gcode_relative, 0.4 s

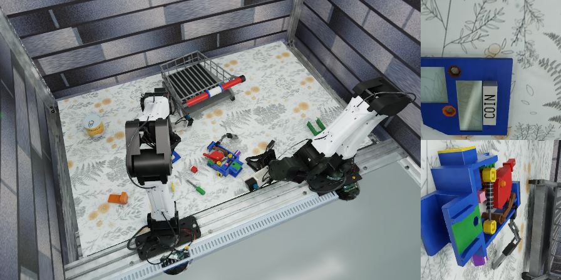R 119 -32 72, 76 45 -47, 47 12 88, 15. L 272 214 71, 0 0 -100, -94 -34 0, 29. Camera -344 303 955, 55 -22 -81, -38 -92 0

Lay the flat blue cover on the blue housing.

T1 G91 G1 X0.0 Y0.0 Z0.0 A0.0 B0.0 C0.0 S16.3
T2 G91 G1 X2.0 Y-1.7 Z-24.0 A-0.1 B-0.3 C0.0 S29.0
